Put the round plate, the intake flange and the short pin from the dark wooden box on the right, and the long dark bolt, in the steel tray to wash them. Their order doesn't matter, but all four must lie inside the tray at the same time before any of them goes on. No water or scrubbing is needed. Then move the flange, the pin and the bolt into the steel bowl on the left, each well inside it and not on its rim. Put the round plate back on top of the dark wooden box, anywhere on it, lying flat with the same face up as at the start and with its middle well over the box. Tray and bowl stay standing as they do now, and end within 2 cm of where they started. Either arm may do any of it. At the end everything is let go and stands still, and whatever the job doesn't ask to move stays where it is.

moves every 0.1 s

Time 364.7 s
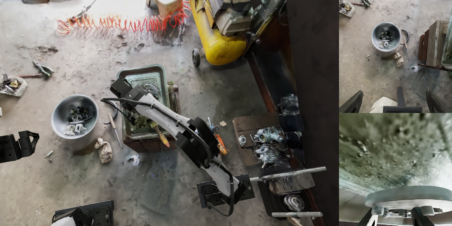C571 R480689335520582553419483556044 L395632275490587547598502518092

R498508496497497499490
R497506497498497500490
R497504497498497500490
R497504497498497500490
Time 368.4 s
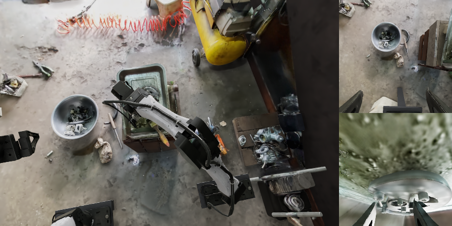C571 R479692334518583552416485553050 L395632275490587547598502518092

R504463499502502503500
R511453497502504504500
R521457496503507507500
R529467496503511509500
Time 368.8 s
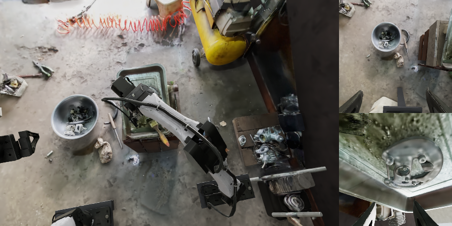C571 R484679332517583552418483555050 L395632275490587547598502518092

R539484493501514509500
R542499491499515508500
R541508488498516508500
R540509488498517509500
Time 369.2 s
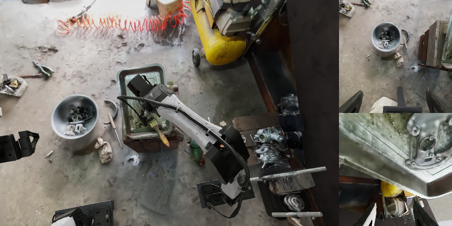C571 R497676329518584551427477564050 L395632275490587547598502518092

R540510488499518510500
R540510489499519511500
R540512488498519511500
R539514488498520511500
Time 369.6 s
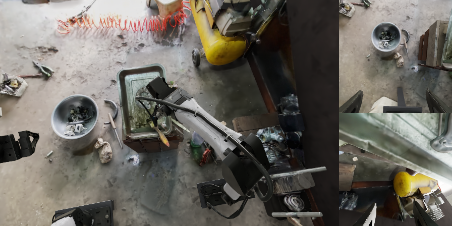C571 R511678326519586548441471576050 L395632275490587547598502518092

R538516488498521512500
R537517488498521512500
R537518488498522513500
R536519487498522513500
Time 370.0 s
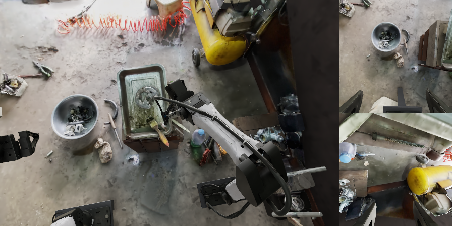C571 R524682322519588544462465586050 L395632275490587547598502518092

R536520487498522513500
R535521487498522513500
R535522487497523514500
R535522487497523514500
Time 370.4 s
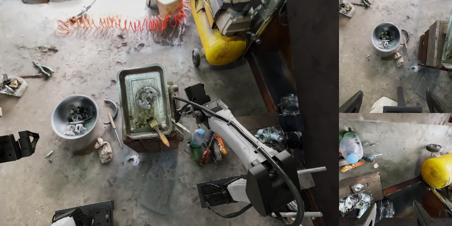C571 R540687319518590539490462592050 L395632275490587547598502518092

R534522487497523515500
R533523487497523515500
R531524487497523515500
R531525487497523515500
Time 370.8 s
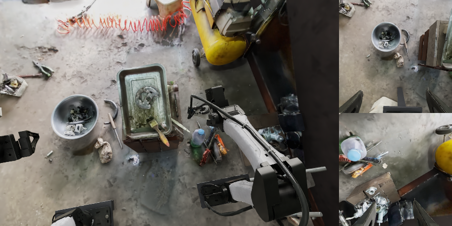C571 R553693315515593535518463591050 L395632275490587547598502518092

R530525487497523515500
R530525487497522515500
R529525487498522515500
R529526487498521515500
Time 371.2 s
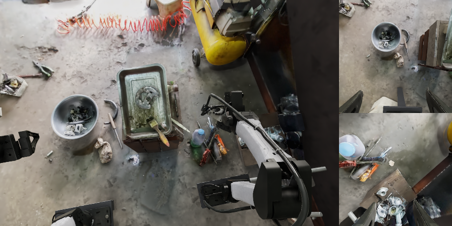C571 R566700312511594532544467583050 L395632275490587547598502518092

R528527487497521515500
R527528487497520515500
R526532487496520515500
R525536484495519516500
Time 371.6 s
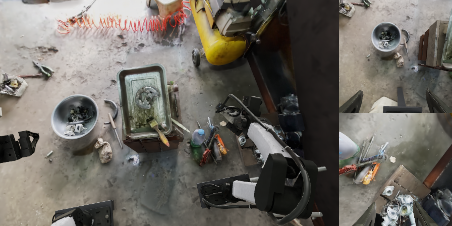C571 R579706310507594532565471570050 L395632275490587547598502518092

R524537484495519516500
R523537485495518516500
R522538485496518516500
R521538485496517515500
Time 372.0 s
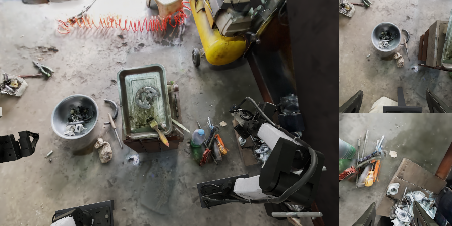C571 R589714307503595530579479558050 L395632275490587547598502518092

R520539485496516515500
R519539487496515515500
R518540489497515514500
R520538494499514513500
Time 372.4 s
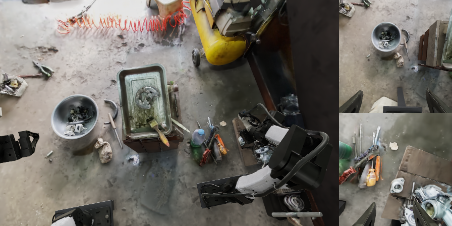C571 R598725301498596527589490544050 L395632275490587547598502518092

R520538498500513512500
R517537498500512511500
R509529499500509509500
R504527499500507508500
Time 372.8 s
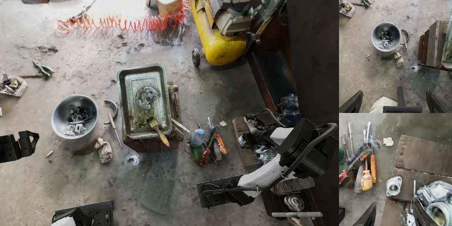C571 R605735300494596528595497532050 L395632275490587547598502518092

R502526501500505506500
R502527500499505506500
R500525499499504506500
R500520499499504506500
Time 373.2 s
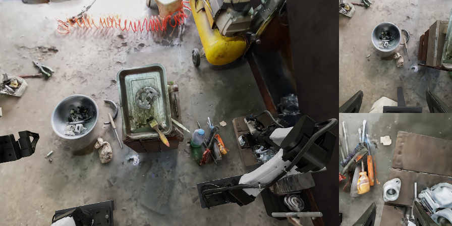C571 R607741300493596528596498530050 L395632275490587547598502518092

R499518500500503505500
R498517500500503505500
R497518499499502505500
R496519499499502505500
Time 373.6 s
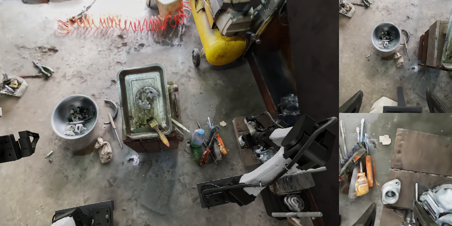C571 R607744300493596529596499529050 L395632275490587547598502518092

R497519500499502504500
R496518499499502504500
R496515499499502504500
R496512499499502504500
